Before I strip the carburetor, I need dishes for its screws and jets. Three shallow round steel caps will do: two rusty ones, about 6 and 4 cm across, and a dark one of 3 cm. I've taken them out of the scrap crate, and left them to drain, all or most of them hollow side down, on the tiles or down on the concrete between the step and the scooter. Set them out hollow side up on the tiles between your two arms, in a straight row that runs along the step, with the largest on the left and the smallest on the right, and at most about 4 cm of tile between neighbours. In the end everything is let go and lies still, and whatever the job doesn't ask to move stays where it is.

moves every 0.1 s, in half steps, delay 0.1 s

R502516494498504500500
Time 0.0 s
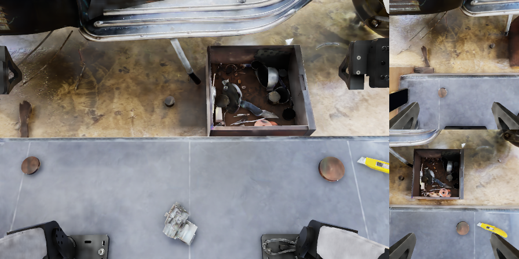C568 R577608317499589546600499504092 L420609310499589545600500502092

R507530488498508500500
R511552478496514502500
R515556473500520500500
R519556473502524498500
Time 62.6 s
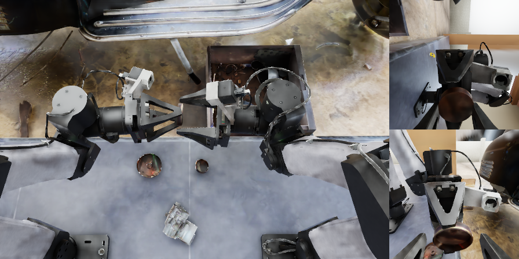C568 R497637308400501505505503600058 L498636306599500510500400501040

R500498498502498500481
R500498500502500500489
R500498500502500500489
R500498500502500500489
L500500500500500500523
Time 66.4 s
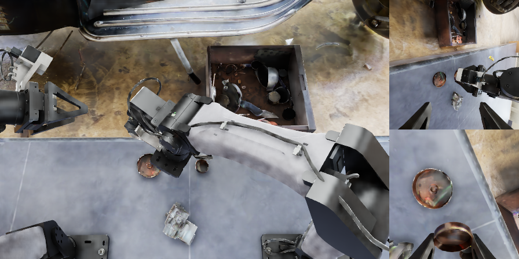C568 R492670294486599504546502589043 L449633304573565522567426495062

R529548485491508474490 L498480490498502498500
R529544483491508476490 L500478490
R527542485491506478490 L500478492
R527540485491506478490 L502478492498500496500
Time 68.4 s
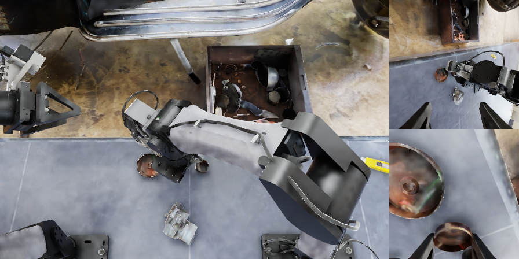C568 R496679292502600500551500586043 L447630303572566521569427496062

hold
hold
hold
R500500500500500500515
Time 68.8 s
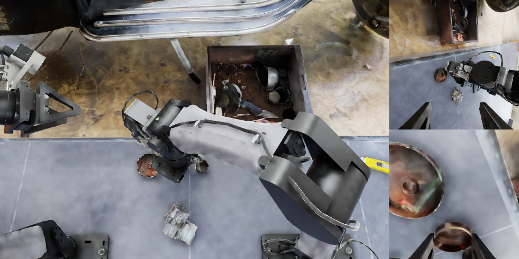C568 R496679292502600500551500586043 L447630303572566521568427496062

R500500500500500500515
R500500500500500500511
hold
hold
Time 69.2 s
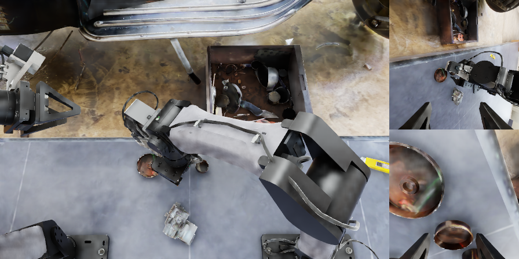C568 R496679292502600500551500586057 L447630303572566521568427496062

hold
R500484500
R500468500
R498424502
R498386502
R500358500
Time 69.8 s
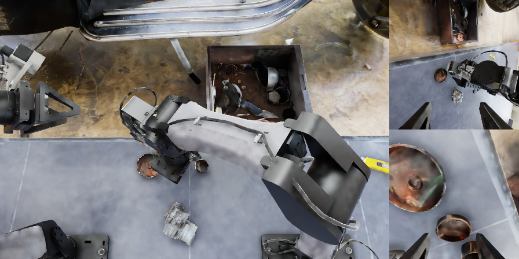C568 R495673293503600499551500586057 L447630303572566521568427496062

R508346494
R517372489
R523404483
R527446481496500496500
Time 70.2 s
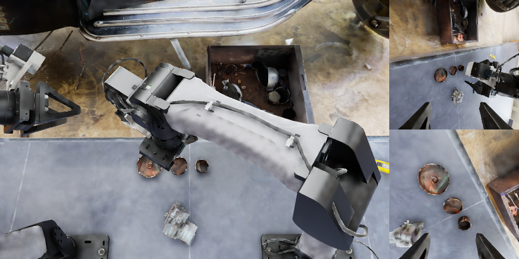C568 R493654295500600501551499586057 L447630303572566521568427496062

R521468485
R513476489
R506476494
R502476496
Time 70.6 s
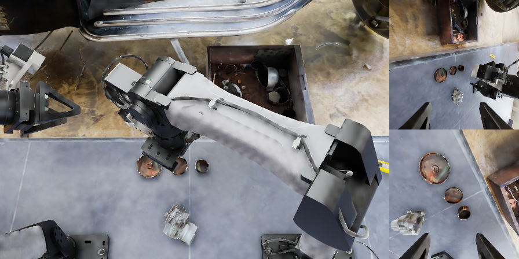C568 R495652293504600498551500586057 L447630303572566521568427496062

R502476496504500506500
R500478498504500506500
R498484498
R498494500
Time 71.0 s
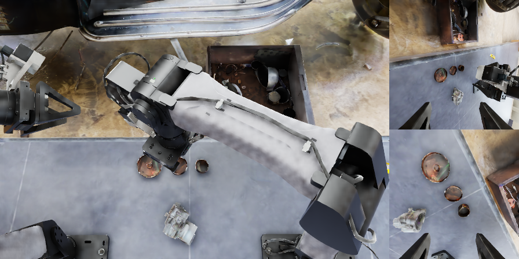C568 R496650293502600500551500586057 L447630303572566521568427496062

hold
hold
hold
hold
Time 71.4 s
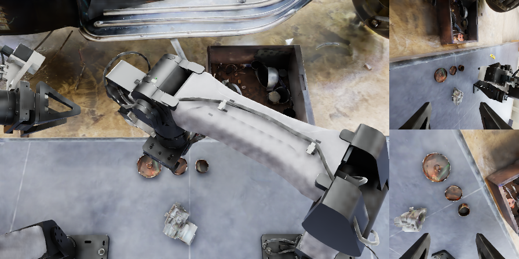C568 R496649293501600500551500586057 L447630303572566521568427496062

hold
hold
hold
hold
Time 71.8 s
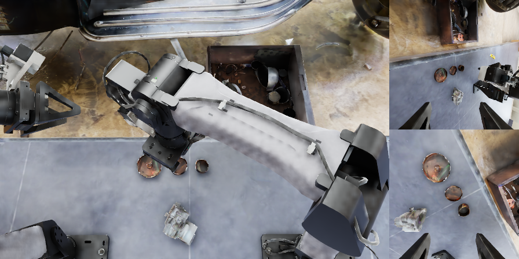C568 R496649293501600500551500586057 L447630303572566521568427496062

hold
hold
hold
hold
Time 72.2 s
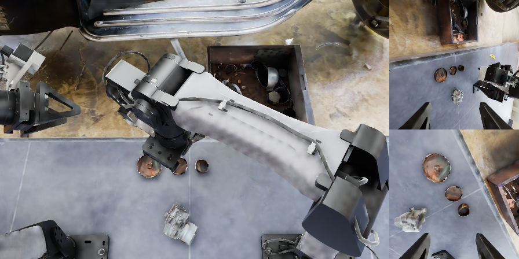C568 R496649293501600500551500586057 L447630303572566521568427496062

done
